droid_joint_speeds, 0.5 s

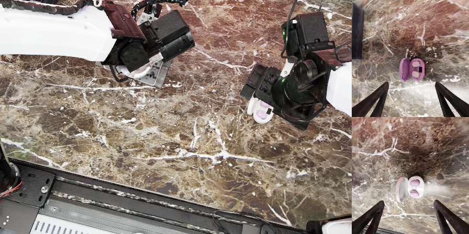R joints 22 81 49 -41 -7 37, 259 -172 67, 22 23 -95, -20 -94 -27, 92. L joints -47 100 64 -43 -33 -41, 292 113 69, 49 25 -84, -1 -96 -29, 91. Camera -94 -70 700, 40 10 -91, 23 -97 0

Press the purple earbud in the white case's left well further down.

[0.19, 0.17, 0.14, -0.15, 0.28, 0.13, 0.99, 0.00, 0.00, 0.00, 0.00, 0.00, 0.00, 0.02]
